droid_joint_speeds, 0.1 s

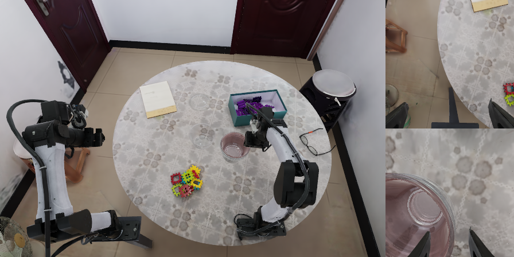R joints -3 93 71 -54 -7 2, 343 -301 125, 25 13 -96, -5 -99 -14, 43. L joints 13 77 99 -85 7 10, 271 356 319, 47 -1 -88, 3 -100 3, 92. Camera -136 -34 980, 56 0 -83, -2 -100 -2

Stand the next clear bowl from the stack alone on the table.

[-0.02, 0.00, -0.01, 0.01, -0.02, -0.02, 0.57, 0.00, 0.00, 0.00, 0.00, 0.00, 0.00, 0.00]
